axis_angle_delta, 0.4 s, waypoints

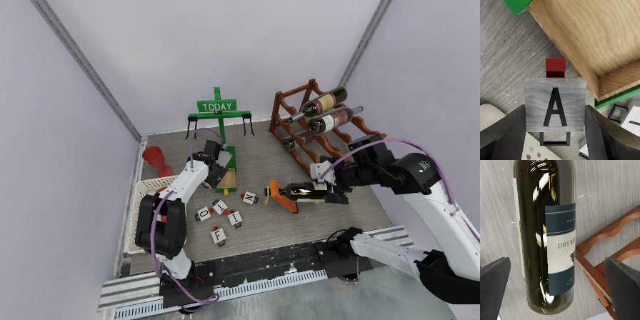R 186 -210 263, 32 47 -82, 95 -18 27, 87. L 362 185 74, 33 -6 -94, -68 -70 -20, 50. Camera -27 107 824, 53 -8 -84, -17 -99 -1

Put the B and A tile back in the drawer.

right position: 0.0 0.0 0.0; rotation: 0.20 0.79 -0.58 0.1; gripper: 8.8
left position: 2.4 -4.7 1.3; rotation: -0.54 -0.31 0.78 25.6; gripper: 4.2
